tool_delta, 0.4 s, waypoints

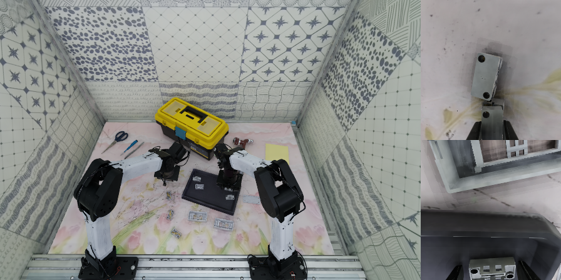R 83 863 421, 0 100 -2, 97 0 -25, 48. L -201 853 478, -18 94 29, 97 21 -8, 20. Camera 886, 0 77 63, 100 0 0

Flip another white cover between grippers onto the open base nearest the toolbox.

R501499501500500500499 L503502505488507497488
